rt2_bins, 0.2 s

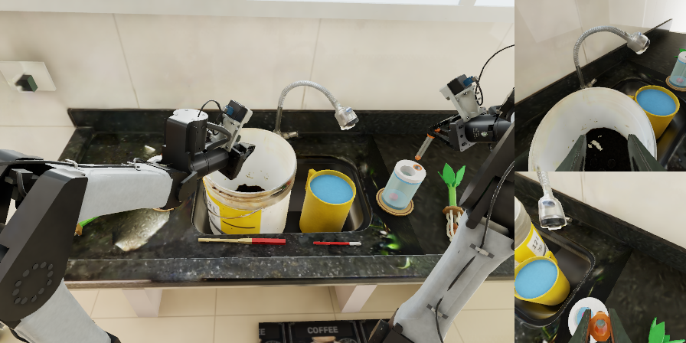R 454 -454 256, 73 36 -59, 49 -87 8, 18. L 413 -4 246, 73 -61 -31, -67 -74 -11, 40. Camera -120 6 702, 70 -6 -71, -4 -100 4

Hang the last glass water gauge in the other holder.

0 128 128 129 128 128 128 221 128 128 128 128 128 128 144
